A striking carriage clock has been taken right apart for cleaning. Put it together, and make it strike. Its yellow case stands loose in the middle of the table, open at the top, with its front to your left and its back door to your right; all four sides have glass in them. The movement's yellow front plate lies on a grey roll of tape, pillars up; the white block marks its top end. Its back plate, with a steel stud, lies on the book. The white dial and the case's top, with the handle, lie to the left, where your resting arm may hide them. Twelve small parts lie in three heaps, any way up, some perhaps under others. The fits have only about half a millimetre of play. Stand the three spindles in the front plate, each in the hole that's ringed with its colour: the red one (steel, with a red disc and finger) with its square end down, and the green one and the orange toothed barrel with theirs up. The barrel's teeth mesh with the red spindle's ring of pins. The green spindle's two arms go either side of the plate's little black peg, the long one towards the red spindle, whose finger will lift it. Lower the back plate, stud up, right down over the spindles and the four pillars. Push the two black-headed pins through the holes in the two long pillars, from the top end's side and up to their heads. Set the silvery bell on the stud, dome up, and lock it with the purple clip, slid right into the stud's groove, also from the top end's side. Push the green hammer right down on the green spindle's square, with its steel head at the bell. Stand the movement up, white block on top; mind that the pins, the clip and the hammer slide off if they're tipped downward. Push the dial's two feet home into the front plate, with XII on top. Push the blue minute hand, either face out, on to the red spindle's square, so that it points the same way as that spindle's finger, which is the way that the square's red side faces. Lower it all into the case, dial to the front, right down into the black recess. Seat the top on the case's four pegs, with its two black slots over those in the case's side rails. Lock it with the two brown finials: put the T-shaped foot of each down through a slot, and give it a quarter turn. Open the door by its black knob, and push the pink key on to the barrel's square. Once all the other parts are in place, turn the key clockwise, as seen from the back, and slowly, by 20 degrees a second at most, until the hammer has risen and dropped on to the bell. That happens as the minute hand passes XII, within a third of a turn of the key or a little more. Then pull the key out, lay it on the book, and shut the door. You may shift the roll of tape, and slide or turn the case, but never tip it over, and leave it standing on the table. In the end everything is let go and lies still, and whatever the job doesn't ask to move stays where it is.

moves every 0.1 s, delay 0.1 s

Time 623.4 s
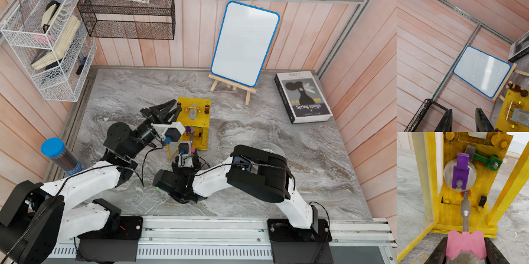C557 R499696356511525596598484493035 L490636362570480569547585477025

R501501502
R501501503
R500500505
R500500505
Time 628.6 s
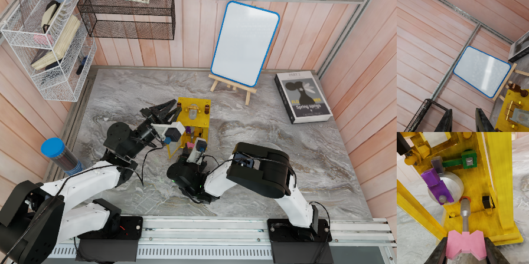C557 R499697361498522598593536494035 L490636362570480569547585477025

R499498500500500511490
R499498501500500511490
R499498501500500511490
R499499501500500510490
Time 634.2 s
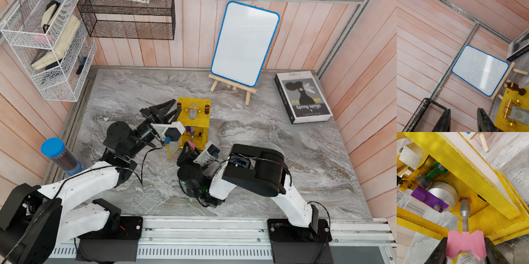C557 R499696361489516598567574496035 L490636362570483569545586476029

R499500484 L490516500481499526500
R499499481 L489530499474500532500
R498499474 L487547498466503537500
R498499467 L484559494460506540500
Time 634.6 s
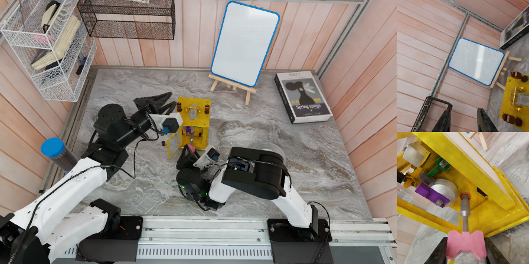C557 R498696358489515598566575496035 L486630363569503572529591469029

R508490467498499495490 L481569488454511540500
R520481472497500492490 L479571481450515538500
R532472481497502490490 L477577474444520532500
R537470485497503489490 L475577466440524526500
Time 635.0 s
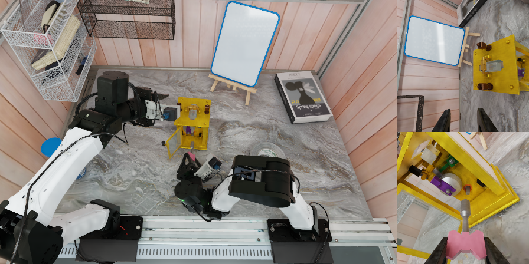C557 R501689348489515598565576496035 L480644368561559553490572432029

R544476486496502484490 L474573458438526515500
R551481486494502480490 L476565453438527506500
R562479490493503477490 L485556450445523498500
R572477493492503474490 L495545452454520492500
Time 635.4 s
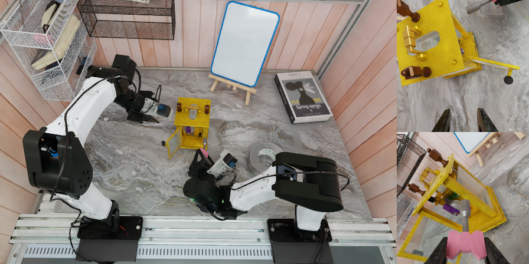C557 R513677345492519598568573491035 L471668366554584499465521409029

R584478496491503471490 L504523457470513491500
R591481499489503468490 L508506468483508492500
R595487506487502466490 L508494477491504493500
R594493509485500465490 L506494480492502494500
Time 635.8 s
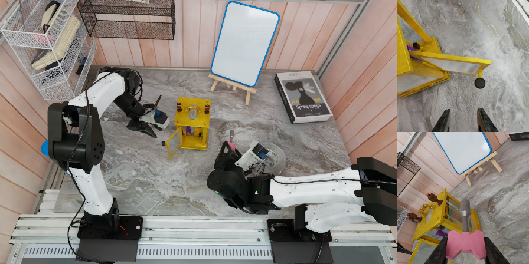C557 R534663345500523597573566485035 L471676360555581478457505410029

R591502513483498464490 L505494480491501495500
R584507516481495464490 L504495480491501496500
R570514518480492466490 L504495480491501496500
R555519519480488470490 L503495481491501496500
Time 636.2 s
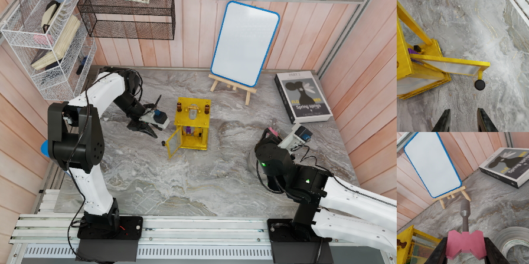C557 R567655352516529594580551470035 L471676359556580477456505410029

R542521522481485475490 L503496483492501497500
R535522526482483479490 L502496487494500498500
R534520536484482484490 L501497492496500499500
R534519546486481486490 L500498496
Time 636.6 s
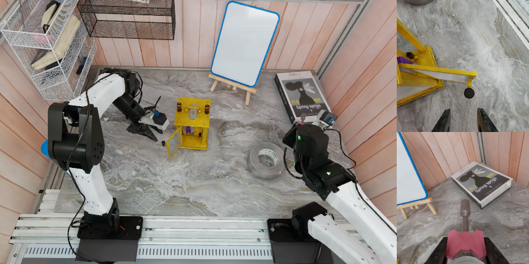C557 R594659361530540587587525458035 L472675355558576471456500410029

R533520556489481489490
R531512564494480491490
R529505571499481492490
R530501575503483492490
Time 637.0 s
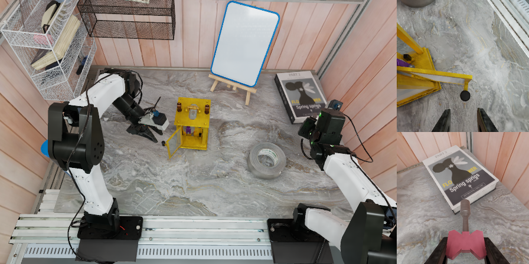C557 R612674376530556577591508459035 L472674354558576471456499410029

R529504578505485493490
R529511577504488493490
R519519574503489494490
R510524571503490495490
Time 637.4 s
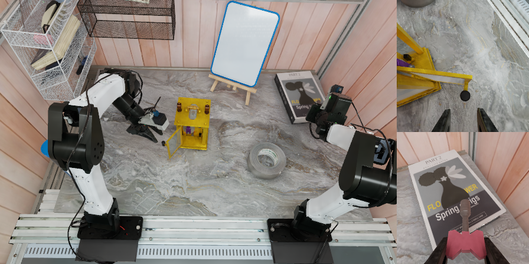C557 R624681396529555578593503464035 L472674354558576471456499410029

R498522548503491497490
R491518527503493499490
R488511511503494500490
R487508509503494500490
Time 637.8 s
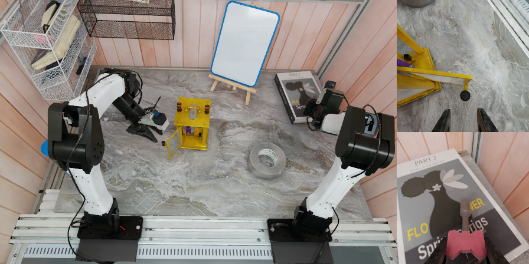C557 R628690409528553580594500467035 L472674354558576471456499410029

R488514505501494501490
R488520501498495501490
R488520499497495502490
R488517499497495502490
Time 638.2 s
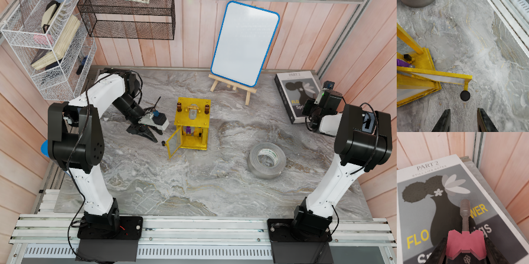C557 R628691411529550582594500467035 L472674354558576471456499410029

R488512500497495502490
R488511500497495502490
R488511499497495502490
R488511499497495502490
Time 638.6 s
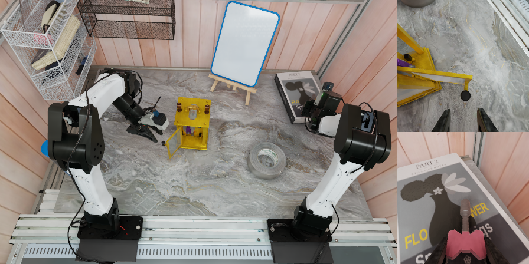C557 R628692412529549582594500467035 L472674355558576471456500410029

R488512498496495502490
R488512498496495502490
R489512498496495502490
R491510498496496502490
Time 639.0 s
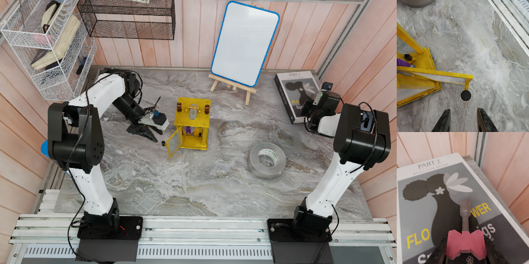C557 R627693412527549583595500469035 L472674355558576471456500410029

R495507498497498502490
R498504498
hold
hold
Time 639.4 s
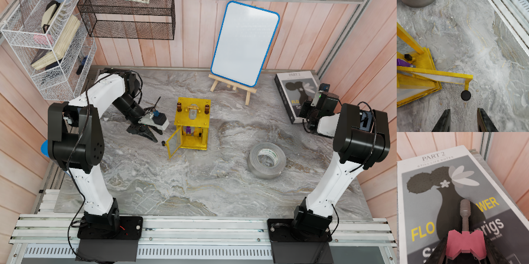C557 R625695411524552582596501471035 L472674355558576471456500410029

hold
R500500500500500500514
hold
hold
R500500500500500500489
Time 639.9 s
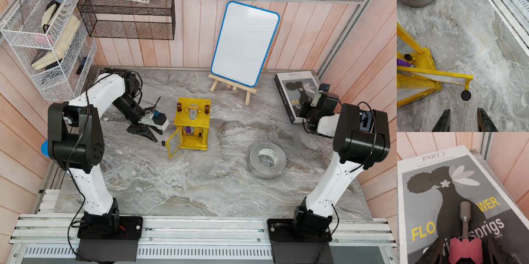C557 R625695411524552582596501471048 L472674355558576471456500410029

R500500500500500500488
R501500500500500500494
hold
hold
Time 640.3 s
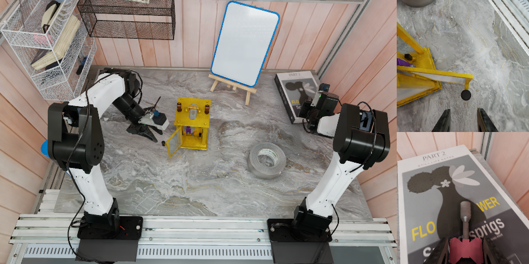C557 R625695411524552582596501472037 L472674355558576471456500410029

hold
R501500500500500500516
R501500500500500500516
R501500500500500500508
hold
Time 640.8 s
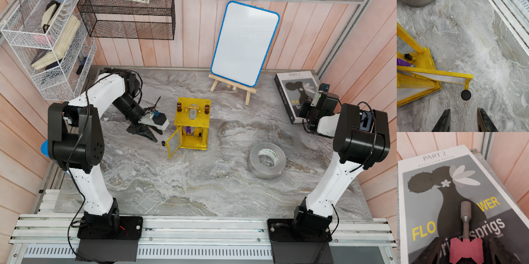C557 R625695411524552582596501472052 L472674355558576471456500410029

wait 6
R499496498 L502502498
R499492497 L504504497
R498482492 L508509494500499500500
R497471488 L512514490
R496459485 L513517490
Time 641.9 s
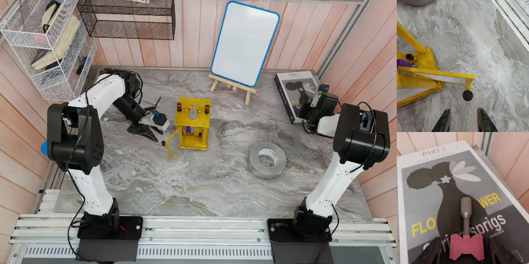C557 R625696410523554581596501472052 L473675354558577472456501410029

R496451486504500499500 L512516493
R497460489503500499500 L509512497
R497474489 L507509497
R498488492 L505505497
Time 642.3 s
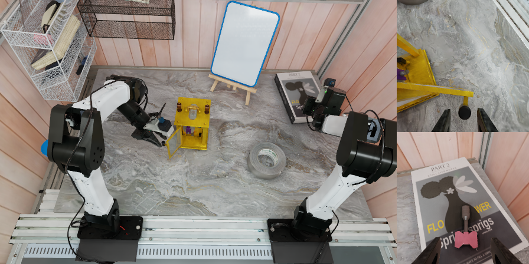C557 R624683407524551583596501472052 L476679353557577472455501410029

R499494493 L504504496
R499492495 L504503496498498499487
R499490497 L504503495498499499487
R499488498 L504503495498499499492
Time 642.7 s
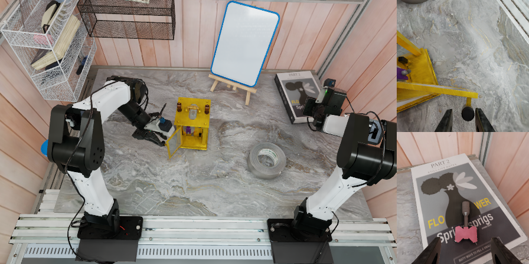C557 R623684406523554581596501472052 L476679353557577473456501410021

R500488498 L504502497
R500488499 L503501498
R500491500 L502500499
R500496500 L501499499499499498493
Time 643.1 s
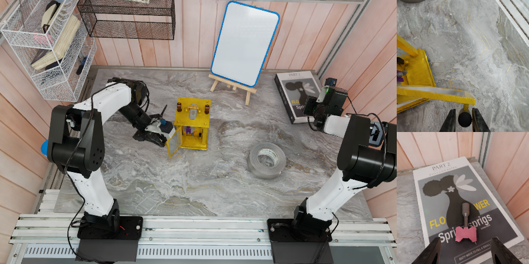C557 R623681405523552582596501472052 L476680352557577473457500410018

L501499499499500499493
L501499500500500499495
hold
hold
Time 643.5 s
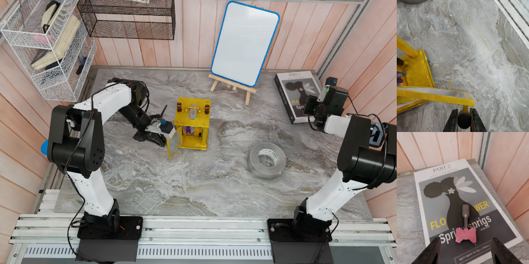C557 R623681405524552582596501472052 L477680352558577472457500410013

hold
hold
L500499500500500499495
L500499500500500499504
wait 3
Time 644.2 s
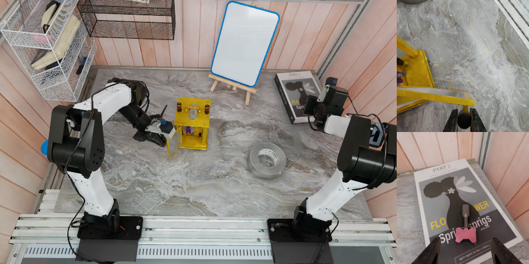C557 R623681405524552582596501472052 L477680352558577472457500410013

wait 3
L504499502500495500500
L506500504500491499500
L510499504500482499500
L513499505501474499500
L517498505501468499500
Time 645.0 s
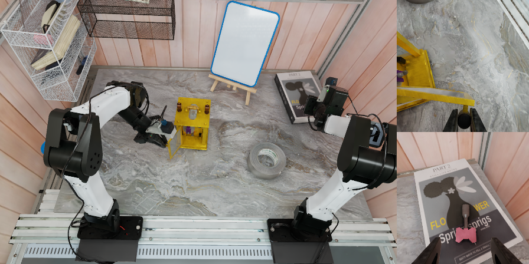C557 R623681405524552582596501472052 L478680351561576478465500406013

L518498507501465500500
L519497508500464500500
L519497509500463500500
L519496511501462500500
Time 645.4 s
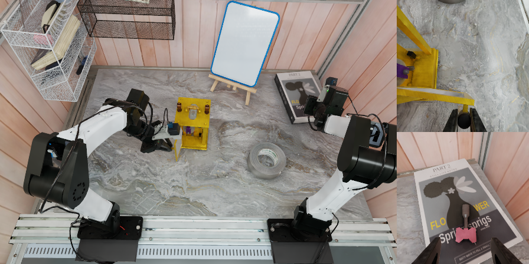C557 R623681405524552582596501472052 L483680348565576497496500400013

L519496512501461500500
L518496514501460499500
L517495515501460499500
L516496515500460499500
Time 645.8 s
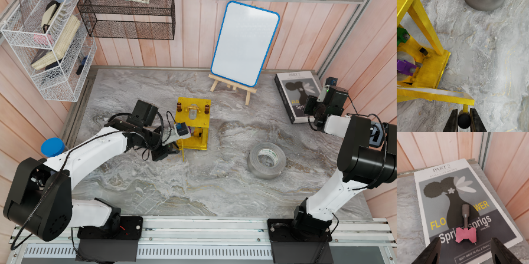C557 R623681405524552582596501472052 L490680347562576521532500405013

L515496516500459499500
L515496517501459499500
L513496518501458498500
L512496519502458498500
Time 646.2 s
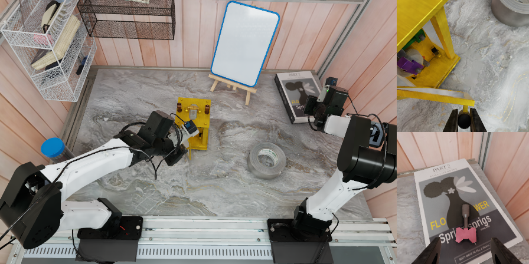C557 R623681405524552582596501472052 L496680347553577536557500418013

L511497522502458498500
L510497523501458498500
L509497523502458499500
L508498523502458499500
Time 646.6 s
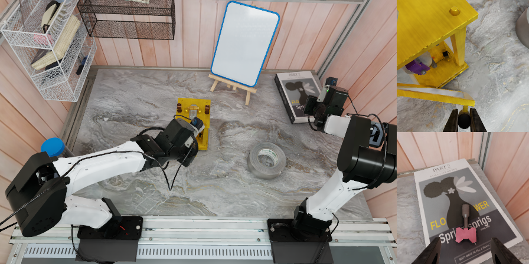C557 R623681405524552582596501472052 L501680350539577551580499440013

L507498524503459499500
L505498522503463499500
L503498520504468499500
L501498518504472499500
